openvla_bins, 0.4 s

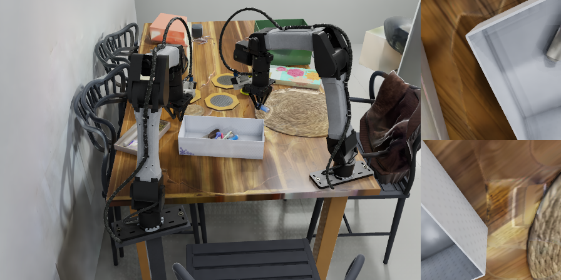R 172 -121 1423, 3 82 57, 60 -47 65, 16. L -113 -78 1385, 3 75 66, 87 31 -39, 25. Camera 873, -1 -80 -60

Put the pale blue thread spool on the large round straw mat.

154 115 151 122 135 120 32 166 132 122 133 132 131 66
